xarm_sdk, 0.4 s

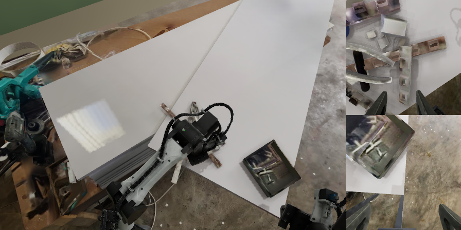R 281 -277 320, 48 1 -87, -1 -100 -2, 94. L 355 73 266, 20 -15 -97, -69 -72 -3, 40. Camera 97 52 970, 46 21 -86, 42 -91 0
right.set_servo_cartesian([281.0, -277.1, 320.1, -178.7, -29.0, -1.1])
right.set_gripper_position(850)
left.set_servo_cartesian([355.2, 73.0, 266.0, -178.2, -14.6, -44.4])
left.set_gripper_position(361)

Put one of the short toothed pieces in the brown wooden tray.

right.set_servo_cartesian([281.0, -277.1, 320.2, -178.7, -29.0, -1.1])
left.set_servo_cartesian([348.2, 73.5, 245.8, -179.3, -11.0, -43.7])
left.set_gripper_position(365)
